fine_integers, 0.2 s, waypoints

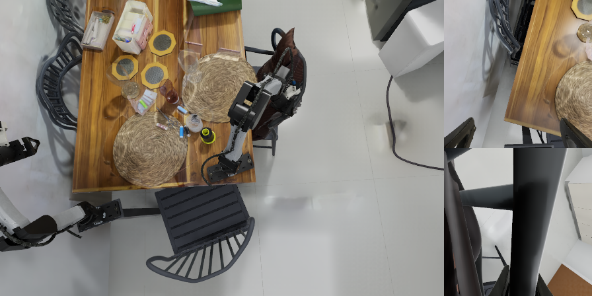R 144 -641 -2, -43 -35 -83, -70 -46 55, 23. L 275 350 314, 48 -2 -87, -3 -100 0, 93. Camera -186 -342 1160, 24 3 -97, -33 -94 -11
14385,-64060,-158,22823,-12075,-3050,2273,27506,34970,31398,30304,-414,7835,9320

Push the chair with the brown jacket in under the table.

12251,-60262,1884,21641,-13677,-3269,0,27506,34967,31401,30303,-414,7837,9320
